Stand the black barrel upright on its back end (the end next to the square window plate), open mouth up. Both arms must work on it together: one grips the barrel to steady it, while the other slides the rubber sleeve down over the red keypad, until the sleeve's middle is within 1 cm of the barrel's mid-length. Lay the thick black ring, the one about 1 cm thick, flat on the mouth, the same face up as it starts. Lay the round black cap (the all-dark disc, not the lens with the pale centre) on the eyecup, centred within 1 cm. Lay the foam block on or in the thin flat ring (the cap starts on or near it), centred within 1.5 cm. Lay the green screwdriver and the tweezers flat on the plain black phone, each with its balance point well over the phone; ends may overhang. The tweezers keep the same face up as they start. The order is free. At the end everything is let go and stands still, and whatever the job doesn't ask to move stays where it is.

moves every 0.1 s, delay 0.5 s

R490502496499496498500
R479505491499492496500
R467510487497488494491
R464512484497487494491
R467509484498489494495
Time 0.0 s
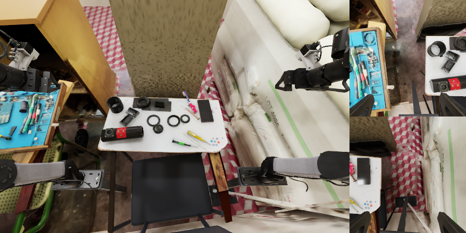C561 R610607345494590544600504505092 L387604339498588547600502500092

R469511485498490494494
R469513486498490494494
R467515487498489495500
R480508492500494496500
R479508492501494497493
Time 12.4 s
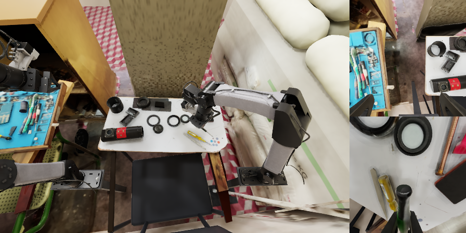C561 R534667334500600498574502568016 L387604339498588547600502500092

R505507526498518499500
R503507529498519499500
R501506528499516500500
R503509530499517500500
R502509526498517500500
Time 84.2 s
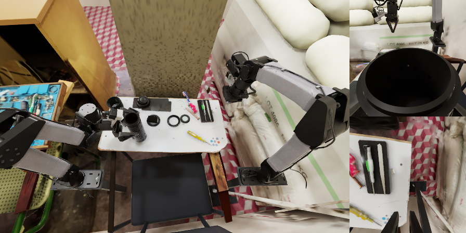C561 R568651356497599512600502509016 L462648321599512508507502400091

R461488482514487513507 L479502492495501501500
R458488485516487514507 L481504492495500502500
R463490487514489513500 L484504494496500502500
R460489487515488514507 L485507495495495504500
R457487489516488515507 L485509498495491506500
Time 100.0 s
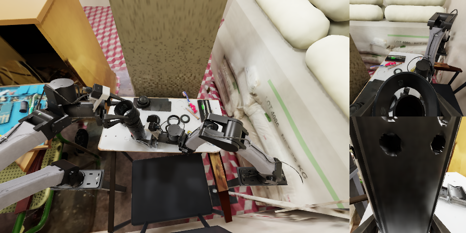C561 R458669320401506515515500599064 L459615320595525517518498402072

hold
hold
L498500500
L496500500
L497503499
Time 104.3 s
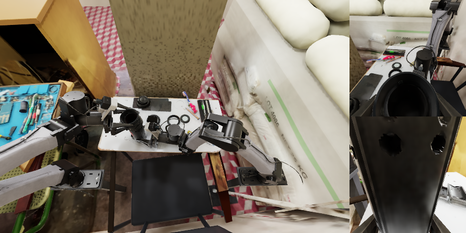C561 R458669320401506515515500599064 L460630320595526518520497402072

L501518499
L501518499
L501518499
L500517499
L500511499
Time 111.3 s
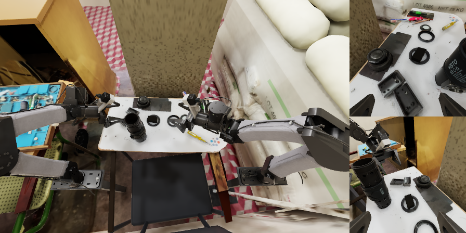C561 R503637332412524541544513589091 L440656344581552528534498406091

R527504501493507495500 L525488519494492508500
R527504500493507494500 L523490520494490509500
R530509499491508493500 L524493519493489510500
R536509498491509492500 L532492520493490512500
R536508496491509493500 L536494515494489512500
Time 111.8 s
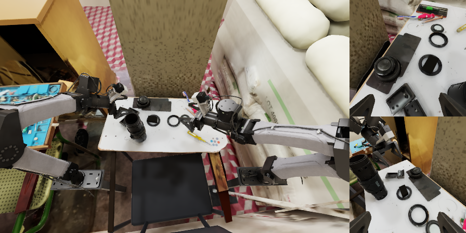C561 R514634333417532546553516583091 L451652353573561530539498408091

R534512495490508492500 L536499510494488513500
R533517494489508492500 L535504505493487514500
R524517495490506493500 L522505504495489512500
R516515497493504495500 L518509499496489510500
R508513499495502496500 L518514492496490509500
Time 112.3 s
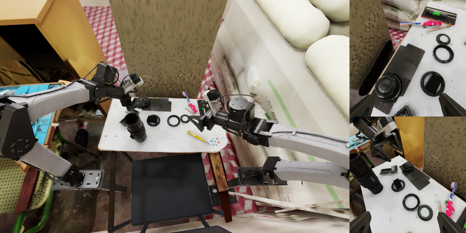C561 R525631332423538551561518578091 L466647360565569532545499411091

R505510501496502497500 L526517489496490509500
R504507502497502498500 L526514490498492508500
R503505502 L523513489499492507500
R502503502 L520514488499491507500
R501502502 L522517485499491507500
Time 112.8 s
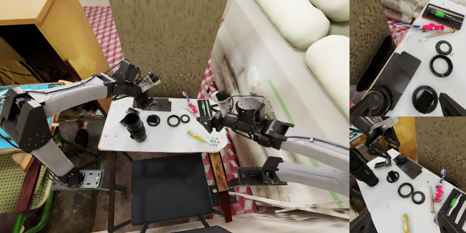C561 R532634330428546552566520573091 L478650359554578531552499415091

L520514487500492506500
L517513489499493505500
L513509494500492504500
L512509496499493504500
L511508495500494503500
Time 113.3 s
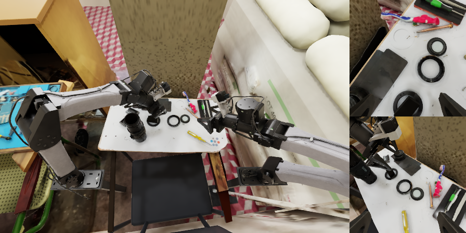C561 R533635330430548552567520571091 L490658350546584529555499416091

L510506496500495503500
L508504498500495503500
R499498500 L507504499500495503500
R499498500 L507503500501496503500
R499498500 L506503500501496503500
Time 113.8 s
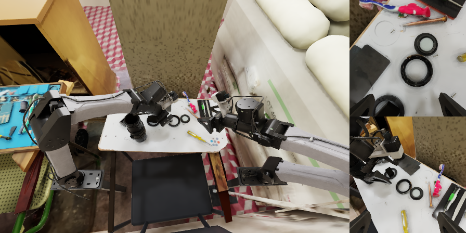C561 R533636330430549552567520571091 L496664343541587527558498418091

L506502500501497503500
R499498500 L505501501501497502500
R499498500 L504501502502497502500
R499498500 L503500503502497502500
L503500503502497502500
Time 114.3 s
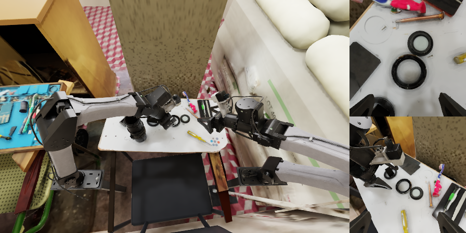C561 R533636331430549552567520571091 L498666340540588526559497420091

R499498500 L502500504502498502500
L502500504502498502500
L502500504502498502500
L502500504502498502500
L502499504502498502500
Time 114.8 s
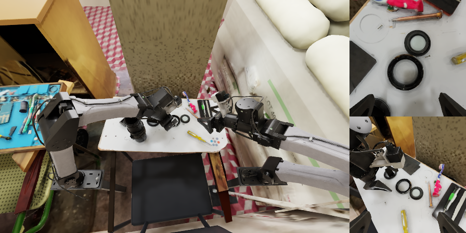C561 R533636331430549552567520571091 L499667339539588525560496420091

L501498502
L500498502
hold
hold
hold
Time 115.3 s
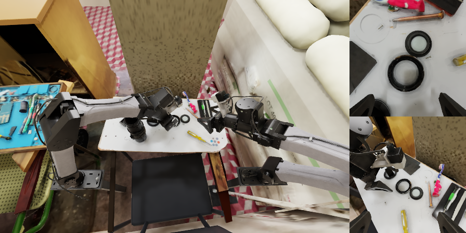C561 R533636331430549552567520571091 L499667340538588527561498421091

hold
hold
hold
hold
L505507503501500499500
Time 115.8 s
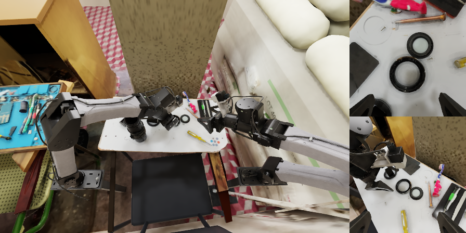C561 R533635331430549552567520571091 L499667341537589528562499421091

L511513506501500498500
L514519507
L516517508502500497500
L517510509503501496500
L517504510504501495500
L515498509504500494500
L512499508504500495500
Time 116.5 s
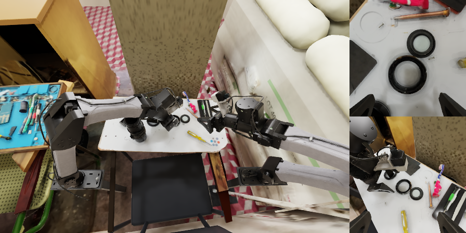C561 R533635331430549552567520571091 L500672341535590526562499421091

L511500507503500496500
L510503507503500496500
L509502506502500496500
L509501506503500496500
L509501507503500496500
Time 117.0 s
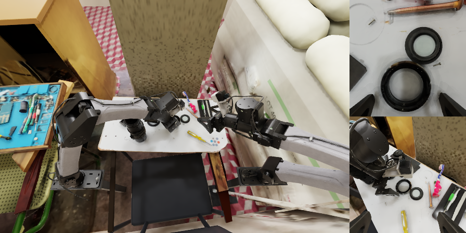C561 R533635331430549552567520571091 L502677342535590526562499421091

L509501507502500497500
L508501506502500497500
L507499505502500497500
L505499504502500497500
L505499504502500497500
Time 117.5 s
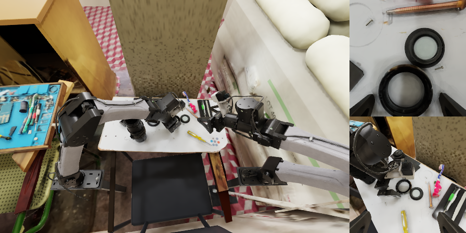C561 R533635331430549552567520571091 L503679342535590526562499421091

L505499504502500497500
L505499504502500497500
L504499503502500497500
L503500502
hold
L498503499
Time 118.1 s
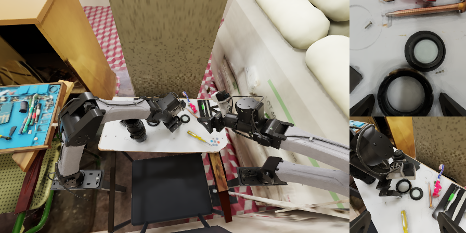C561 R533635331430549552567520571091 L504679343535590527562499421091

L497504498
L496504498
L497503498
L498502499
L498501499
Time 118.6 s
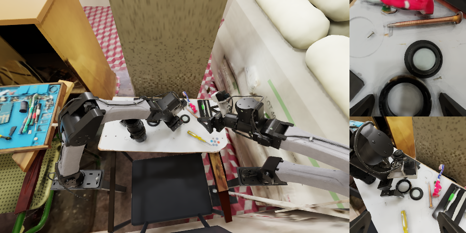C561 R533635331430549552567520571091 L506678345538588529562499421091

hold
hold
hold
hold
L499500500500500501473
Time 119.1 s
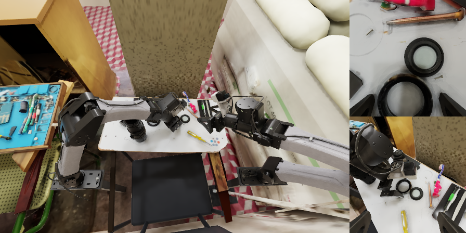C561 R533635331430549552567520571091 L505679344537588528562499421091

L500500500500500501473
L500499500500500500486
L500499500500500500492
L500500500499500500492
L500499500500500500492
L500499500
L500498500
L498482498499501501490
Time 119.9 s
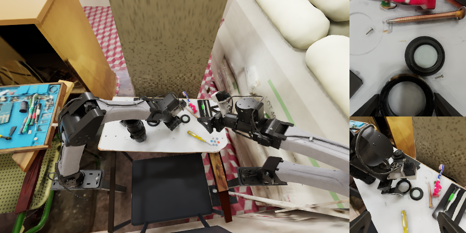C561 R533635331430549552567520571091 L505679344537588528562499421073

L497467496
L485449495498503500490
L475432494499506498490
L472415491501508496490
L478431493502507496490
L475439487501508498490
L475445480499509501490
L471436477498510502490
L471422477500509499490
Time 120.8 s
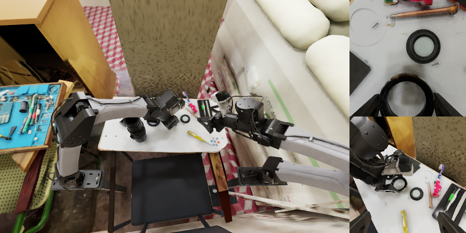C561 R533635331430549552567520571091 L500667343536589527561499421073

L481432484501508497490
L479433481501508497490
L470441475499508499490
L459439468498509500490
L453445467499510497490
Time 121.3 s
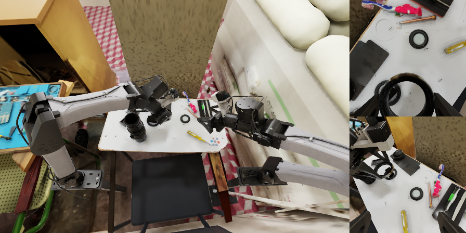C561 R533635331430549552567520571091 L492648338537590524556500417073

L453453469501511495490
L457468471501511495490
L470485476499509498490
L477498480499508500490
L480503483499508500490
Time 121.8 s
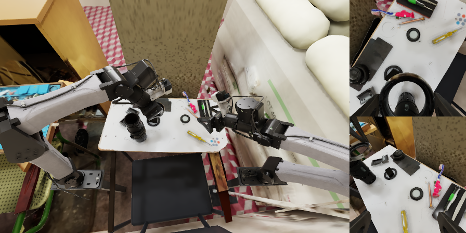C561 R533635331430549552567520571091 L482628332539589522551499414073

L479503484499507500490
L482495486501507498490
L486492487502506497490
L487493487501506497490
L488494489501505497490
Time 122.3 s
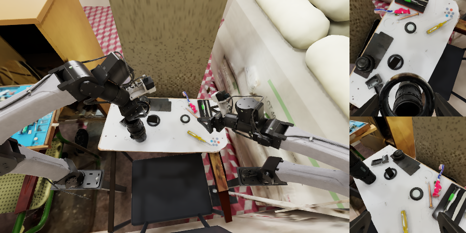C561 R533635331430549552567520571091 L470624325541589520546499411073

L489494491501505497490
L490494490501505497490
L491493490501505496490
L493492491501505496490
L495490493501504496490
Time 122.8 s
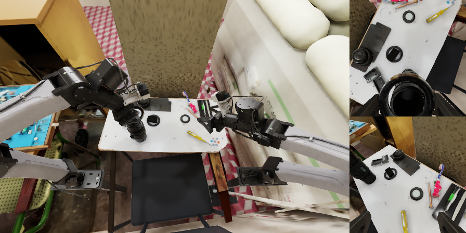C561 R533635331430549552567520571091 L465626323540590519543500410073

L498490494501504496490
L498490493501504496490
L498490494501504496490
L498490494501504496490
L498491494501503496490
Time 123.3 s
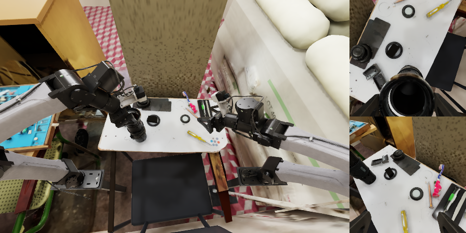C561 R533635331430549552567520571091 L462627322539590518542500409073

L499495495500502498490
L499499497
hold
hold
L499502500
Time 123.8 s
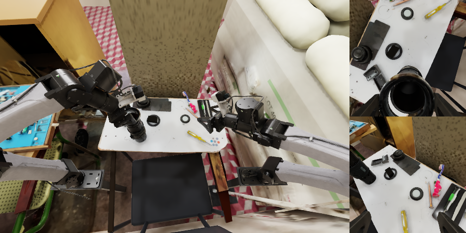C561 R533635331430549552567520571091 L462625321542589519540500408073

hold
hold
hold
hold
hold
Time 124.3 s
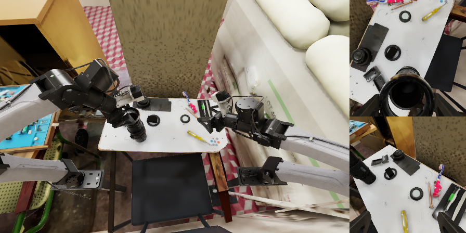C561 R533635331430549552567520571091 L462624320544588518539500408073

L501506502
L501509503501499499490
L501512504
L503509507502499498490
L506502508504500496490
L507500507505500496490
L507500505504501496490
L507498505504501496490
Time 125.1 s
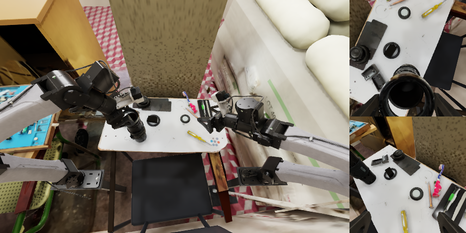C561 R533635331430549552567520571091 L460628319541590515539498408073

L505499503503501497490
L505499502503501497490
L504499502503501498490
L504498502503501498490
L504499501502501498490
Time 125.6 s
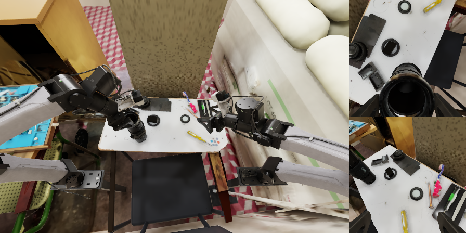C561 R533635331430549552567520571091 L460631320541590516540498408073

L504498502502501498490
L504498501502501498490
L503498501502500498490
L503498501
L501498501
L501498501
L501498501
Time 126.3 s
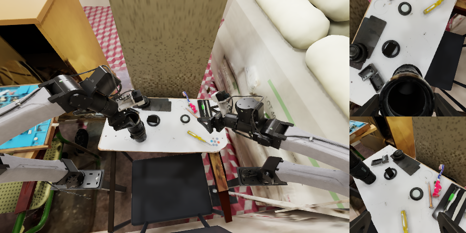C561 R533635331430549552567520571091 L461631320542589516540498408073

L501498501
L500498501
L500498501
hold
hold
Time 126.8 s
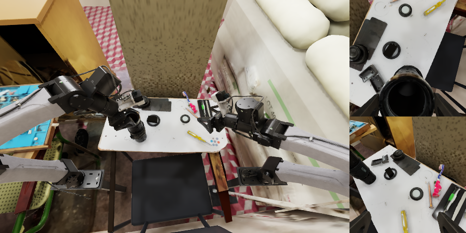C561 R533635331430549552567520571091 L461631320543589518540499408073

hold
hold
hold
L500500500500500500514
L500500500500500500512
L500500500500500500508
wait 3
L494488498
L489476495499499501500
L482478488
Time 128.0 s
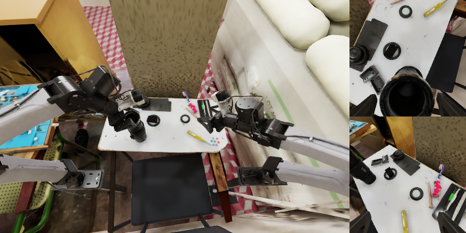C561 R533635331430549552567520571091 L461630320543588518540499408084

L476483483498500500500
L466478487496500501500
L461471495494502502500
L461463504495503504500
L466458507498505504500
L478478499496507505500
L487499492493507506500
L494510487491506506500
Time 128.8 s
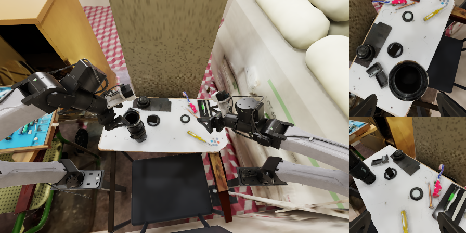C561 R533635331430549552567520571091 L453620320545586522543500410084

L497509490492504504500
L498507493493503503500
L499505494494503502500
L499504496495502502500
L499501497497501501500
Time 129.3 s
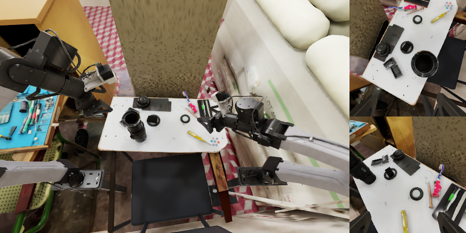C561 R533635331430549552567520571091 L445607324545586524542504409084

hold
hold
hold
hold
hold
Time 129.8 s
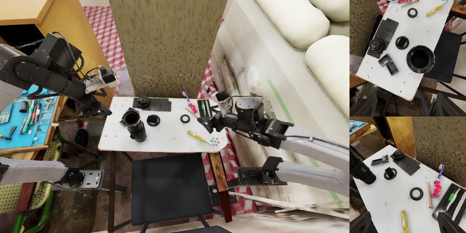C561 R533635331430549552567520571091 L445609322544588518539500408084

hold
hold
hold
hold
hold
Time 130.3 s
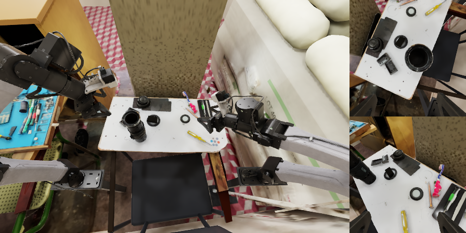C561 R533635331430549552567520571091 L444609321543588517539499408084

hold
hold
hold
hold
hold
